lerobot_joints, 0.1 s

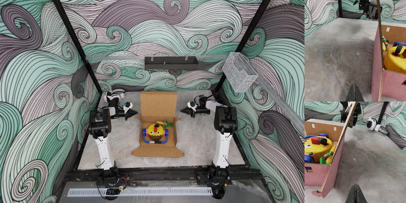R joints -4 132 93 -51 -78 -98, 437 -168 106, 7 98 -20, 99 -4 15, 0. L joints 8 126 78 -24 76 68, 439 192 86, 19 -95 -23, -98 -21 5, 0. Camera -128 62 890, 65 0 -76, -1 -100 -1
{"right_j1.pos": -3.8, "right_j2.pos": 132.0, "right_j3.pos": 93.4, "right_j4.pos": -51.3, "right_j5.pos": -78.3, "right_j6.pos": -98.3, "right_grip.pos": 0, "left_j1.pos": 7.6, "left_j2.pos": 125.9, "left_j3.pos": 78.4, "left_j4.pos": -24.0, "left_j5.pos": 76.1, "left_j6.pos": 68.3, "left_grip.pos": 0}

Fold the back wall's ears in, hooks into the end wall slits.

{"right_j1.pos": -4.6, "right_j2.pos": 133.6, "right_j3.pos": 93.2, "right_j4.pos": -57.1, "right_j5.pos": -77.5, "right_j6.pos": -97.2, "right_grip.pos": 0, "left_j1.pos": 7.6, "left_j2.pos": 126.1, "left_j3.pos": 79.5, "left_j4.pos": -25.2, "left_j5.pos": 76.6, "left_j6.pos": 69.6, "left_grip.pos": 0}
